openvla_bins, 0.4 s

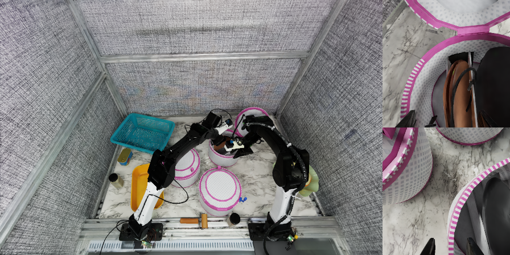R 232 146 863, -48 68 56, -28 -72 64, 28. L 173 49 928, 57 14 81, 47 75 -46, 61. Camera 903, -2 -64 -77

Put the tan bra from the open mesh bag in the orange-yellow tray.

128 136 132 124 129 128 62 132 144 147 125 125 131 175
